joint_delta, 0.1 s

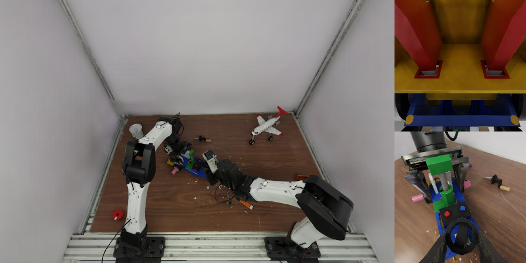R joints 51 92 44 19 10 6, 305 24 116, 67 55 -50, 63 -78 -1, 41. L joints -16 129 108 -78 28 -72, 370 124 65, -26 -42 -87, 86 -51 -1, 72. Camera -110 37 879, 64 3 -77, 1 -100 -4

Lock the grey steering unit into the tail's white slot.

R547509515478634594459 L498503506494507505490
